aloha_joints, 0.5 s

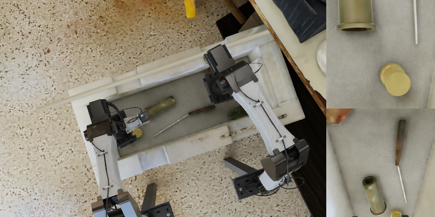R joints 10 115 104 -79 -10 102, 373 -136 321, -3 17 -98, -100 3 3, 37. L joints -1 113 79 -59 18 82, 347 172 230, -6 -32 -95, -99 -12 10, 69. Camera 321 51 1313, 5 -2 -100, -33 -95 0
[-0.010, 1.979, 1.385, -1.037, 0.323, 1.430, 0.75, 0.173, 2.000, 1.817, -1.384, -0.172, 1.778, 0.40]

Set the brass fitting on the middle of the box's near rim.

[0.075, 1.919, 1.345, -1.110, 0.343, 1.559, 0.75, 0.124, 2.091, 2.034, -1.503, -0.175, 1.704, 0.40]
